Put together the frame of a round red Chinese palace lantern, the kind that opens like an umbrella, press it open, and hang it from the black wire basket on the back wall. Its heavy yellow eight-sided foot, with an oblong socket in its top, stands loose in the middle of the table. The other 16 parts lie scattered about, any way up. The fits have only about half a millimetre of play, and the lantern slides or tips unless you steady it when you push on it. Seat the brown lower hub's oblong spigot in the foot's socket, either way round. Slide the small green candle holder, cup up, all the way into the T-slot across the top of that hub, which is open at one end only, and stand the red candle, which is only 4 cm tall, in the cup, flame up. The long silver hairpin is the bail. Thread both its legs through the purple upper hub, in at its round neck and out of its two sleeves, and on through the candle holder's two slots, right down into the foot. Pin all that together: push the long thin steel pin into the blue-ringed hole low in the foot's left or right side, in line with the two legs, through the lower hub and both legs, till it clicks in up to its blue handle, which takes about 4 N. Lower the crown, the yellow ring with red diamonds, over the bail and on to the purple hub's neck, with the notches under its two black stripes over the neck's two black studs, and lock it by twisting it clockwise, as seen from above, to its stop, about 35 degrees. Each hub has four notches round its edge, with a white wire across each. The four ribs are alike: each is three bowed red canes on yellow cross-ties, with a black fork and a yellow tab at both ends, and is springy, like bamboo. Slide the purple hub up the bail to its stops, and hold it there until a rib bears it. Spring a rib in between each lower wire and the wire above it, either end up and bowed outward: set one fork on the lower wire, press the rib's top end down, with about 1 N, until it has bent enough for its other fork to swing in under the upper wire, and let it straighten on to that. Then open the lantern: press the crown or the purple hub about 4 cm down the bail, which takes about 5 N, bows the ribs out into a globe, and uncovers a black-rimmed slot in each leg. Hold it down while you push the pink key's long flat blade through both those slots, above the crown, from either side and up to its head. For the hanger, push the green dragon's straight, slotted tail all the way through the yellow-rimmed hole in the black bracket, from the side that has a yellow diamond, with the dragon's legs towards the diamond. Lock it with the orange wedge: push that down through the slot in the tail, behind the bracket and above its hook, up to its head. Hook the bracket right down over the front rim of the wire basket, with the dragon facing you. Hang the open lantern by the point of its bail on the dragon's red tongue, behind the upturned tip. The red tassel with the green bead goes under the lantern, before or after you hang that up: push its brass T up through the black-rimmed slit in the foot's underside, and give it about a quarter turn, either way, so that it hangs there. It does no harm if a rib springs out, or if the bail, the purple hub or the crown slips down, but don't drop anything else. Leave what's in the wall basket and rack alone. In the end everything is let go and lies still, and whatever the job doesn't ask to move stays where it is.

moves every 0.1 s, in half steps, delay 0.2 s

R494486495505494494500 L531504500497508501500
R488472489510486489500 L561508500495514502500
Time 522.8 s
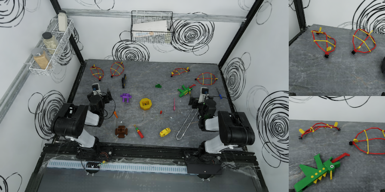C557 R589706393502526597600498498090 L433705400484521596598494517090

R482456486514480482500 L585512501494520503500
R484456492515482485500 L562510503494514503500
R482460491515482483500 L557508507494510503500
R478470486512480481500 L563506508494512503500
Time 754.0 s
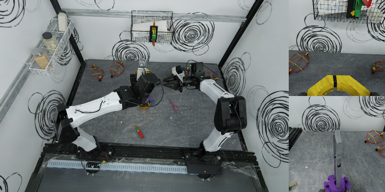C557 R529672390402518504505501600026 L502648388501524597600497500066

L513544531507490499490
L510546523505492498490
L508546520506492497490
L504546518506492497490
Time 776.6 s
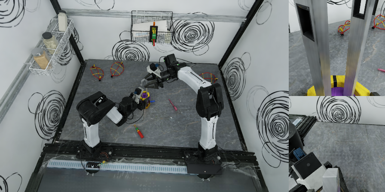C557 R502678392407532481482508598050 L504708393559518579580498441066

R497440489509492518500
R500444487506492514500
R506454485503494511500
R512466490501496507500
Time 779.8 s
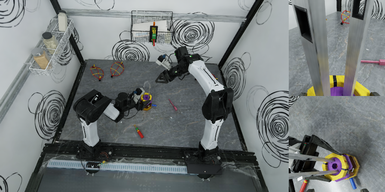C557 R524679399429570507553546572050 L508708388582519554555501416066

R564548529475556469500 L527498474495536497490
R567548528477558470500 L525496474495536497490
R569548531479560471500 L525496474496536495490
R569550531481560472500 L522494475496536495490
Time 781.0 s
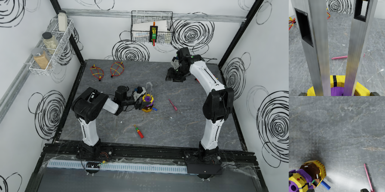C557 R544691409466590527594534504050 L511708386593523528529498404066

R578562536492566476500 L511440492499516493490
R581562535492566476500 L513428497500514491490
R582562533494566477500 L512418502504512488490
R582560533497566476500 L512406504507510486490
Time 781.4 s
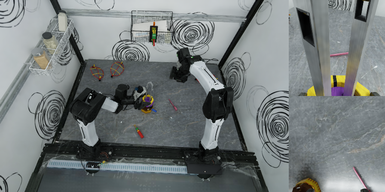C557 R551694413481593533594527478050 L511707384593528523526494404066

R582556533499566475500 L512394506513510484490
R583554532501566476500 L514382507516508481490
R585554531503568477500 L517370511520508479490
R587554532506568476500 L518356514525508477490
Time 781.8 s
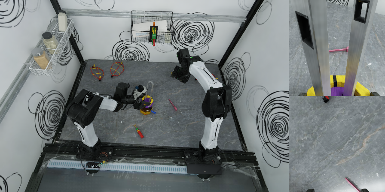C557 R558697416496593536586521454050 L510706382592533521526487404066

R585554531506568476500 L520344517529508474490
R569548522504550479500 L522356518530508473490
R569546522507550479500 L520356517530508473490
R573542524509554478500 L521358516529508474490
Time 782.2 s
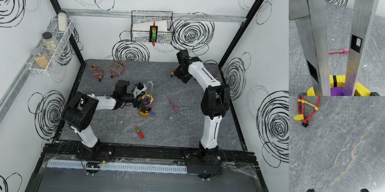C557 R566701420511592538572518433050 L510699382592533520526487404066

R578542527513560475500 L520356517532508474490
R569542520507548477500 L520358517533508475490
R568534522511548479500 L519360515534508473490
R570526525516550477500 L518378514532506474490
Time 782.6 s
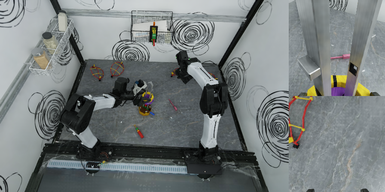C557 R571704422523589538558519421050 L511694383593532520525488404066

R577526529521556477500 L518390514531506475490
R580530532522560475500 L517392515531506475490
R580528532525562474500 L517392515531506475490
R579528534527562474474 L515392515531506475490
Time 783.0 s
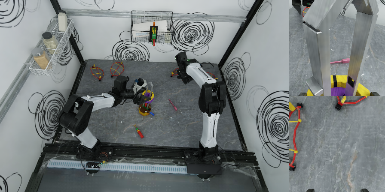C557 R577706425535585539542523412050 L511692383593531520524488404066

R576528531528560472474 L517392515531506475490
R576530532531558471485 L513400514530504477490
R572530531528556472500 L511420513527504482490
R562524523522546475500 L506448510521500486490
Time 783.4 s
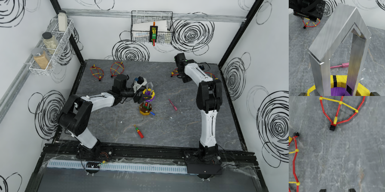C557 R583710430549578539522532408024 L512685384595526519522491403066

R558522519521540477500 L503472511515498492490
R555520511517534475500 L503488508511498497490
R554522510515532476500 L501496507507498499490
R549522510512528477500 L499500506
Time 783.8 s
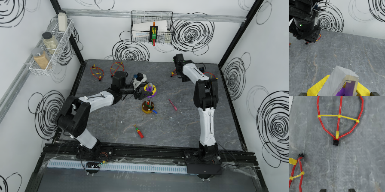C557 R587712434559572538508542409024 L513679384596519519520496402066

R545524510508524480500 L499500506
R542524506504520479500 L500500504
R538526504503518481500 L500502504
R536528501498516481500 L500502504
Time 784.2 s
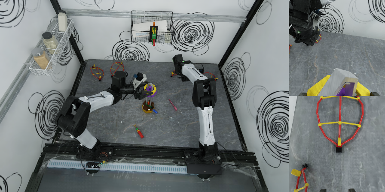C557 R588713437563568538502547412024 L513679384596519520521497402066

R535528498498514481500
R536524496496512482500
R536520492496510482500
R534520491496510482500
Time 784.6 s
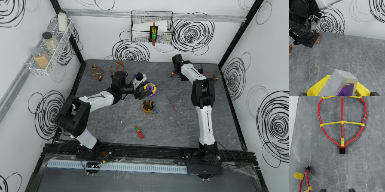C557 R589715438564567538500549413024 L513678385596519520521498402066

R534520491496510482500
R534520491494510481500
R530520491495510484500
R522512491496506487500
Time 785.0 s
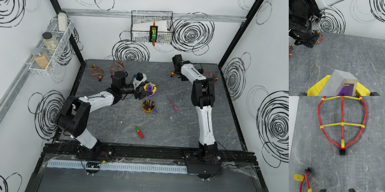C557 R590715438566565536500549413024 L513678385596518521521499402066

R512498495497504492500
R505488498
R503490499
R500496500
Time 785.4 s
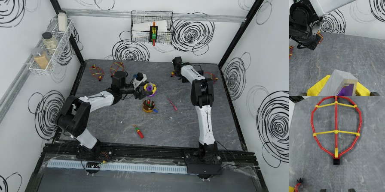C557 R593717437571562533500547412024 L513678385596518521521499402066

hold
hold
hold
hold
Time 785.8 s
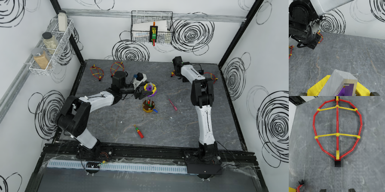C557 R593717437571562533500547412024 L513679385596518521521499402066

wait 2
R498504508502498501500
R498504512504496502500
R508512515
R516520517
R523528516
R527538514
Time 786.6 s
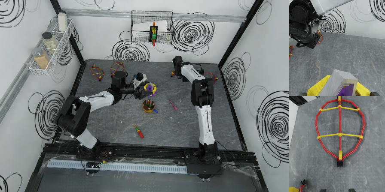C557 R594716439571561535500549413024 L513679385596518521521499402066

R525544513495496502500
R522546514495494502500
R522548514494494503500
R522548514495494504500
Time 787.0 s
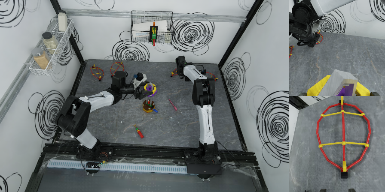C557 R600719441572560534500549413024 L513679385596518521521499402066

R515540510495494504500
R512538508495496504500
R508536506496494503500
R507536508496494503500
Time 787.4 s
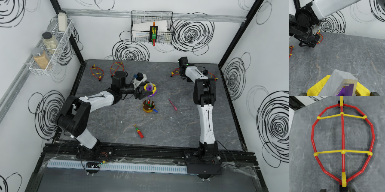C557 R604723442572561533500548413024 L513679385596518521521499402066

R509532509498496504500
R509532505497496505500
R509534505495496504500
R507530504495496504500
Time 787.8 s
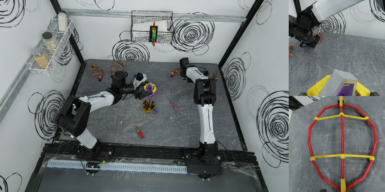C557 R606726443572561533500548412024 L513679385596518521521499402066

R503528504495496504500
R500524504497496505500
R495516506500496504500
R495510506
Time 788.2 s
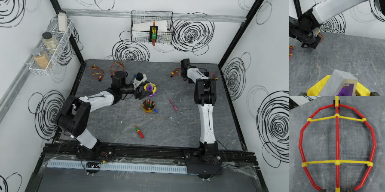C557 R608728443573561531500546411024 L513679385596518521521499402066

R495510506
R495510506
R495510504
R497510501
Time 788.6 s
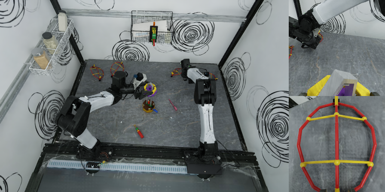C557 R608728443572562532500547412024 L513679385596518521521499402066

R498510499
R500508496
R500508496
R500506496
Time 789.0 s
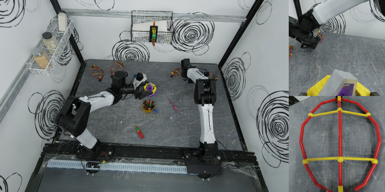C557 R607729444571562534500547412024 L513679385596518521521499402066

hold
hold
hold
R501502498500500500476
R501502498500500500476
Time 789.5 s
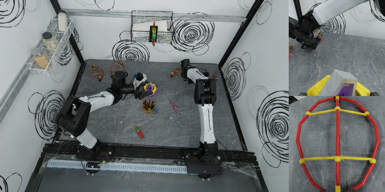C557 R607729444571563533500547412024 L513679385596518521521499402066

R501500498500500500491
hold
hold
hold
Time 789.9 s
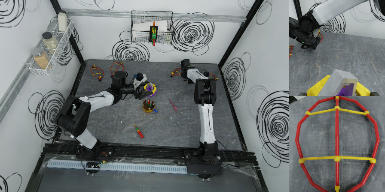C557 R607730444571562533500547412004 L513679385596519520521499402066

R499496484488500501496
R499494468479500501496
R478466473484496514496
R459440479490490528496
R436420467491484543496
R417402457495482554496
R414406444495482554496
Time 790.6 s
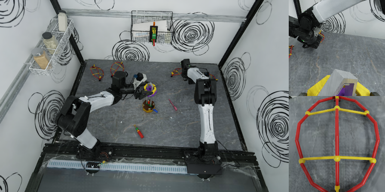C557 R605727440566569530500539408004 L513679385596519520521499402066

R419414438494482551496
R430432448495486540496
R427438449495486540496
R426436448497484541496
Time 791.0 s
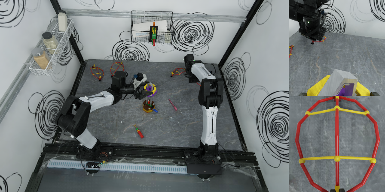C557 R596717431545585529497534406004 L513679385596519520521499402066

R433436452498486535496
R427424446498484539496
R420422441497484546496
R417416430495482549496
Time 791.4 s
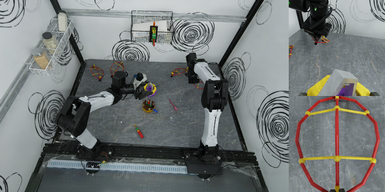C557 R589712424528592527497529404004 L513679385596519520521499402066

R415410425496482552496
R413408424495480554496
R413410424495478554496
R414410422495478554496
